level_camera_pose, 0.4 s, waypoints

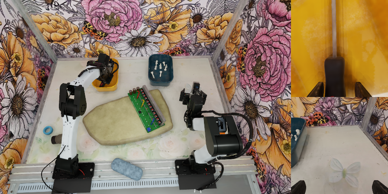R 282 813 515, 20 29 94, 98 -7 -19, 92. L -251 897 659, -5 92 39, 91 20 -35, 41. Camera 919, 1 86 50, 100 -1 0
R571703379520529594598493481092 L437724415495592539591520465041

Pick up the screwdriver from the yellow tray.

L436725414494592538591520465000
